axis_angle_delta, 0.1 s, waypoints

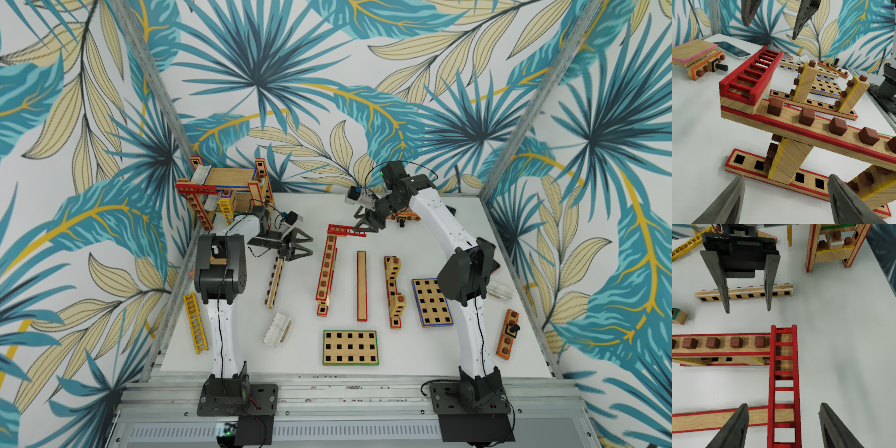R 454 -17 192, 6 70 -71, 99 -13 -4, 53. L 415 136 120, -2 -97 -26, -97 -5 25, 61. Camera -114 65 896, 62 -2 -78, -1 -100 2

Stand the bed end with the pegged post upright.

right position: 0.0 0.0 0.0; rotation: -0.04 -0.81 0.58 0.3; gripper: 5.3
left position: -0.2 -1.2 -1.1; rotation: -0.03 -0.82 -0.58 15.5; gripper: 6.2
